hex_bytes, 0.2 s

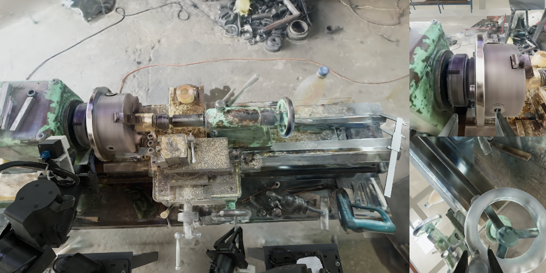R 84 759 29, 42 43 80, -68 73 -3, 17. L -287 540 188, -4 38 92, 100 1 4, 35. Camera 1766, -1 92 39, 100 1 0

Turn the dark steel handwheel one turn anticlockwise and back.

8707C085B5C97FFA7FE618008008008008008009CF
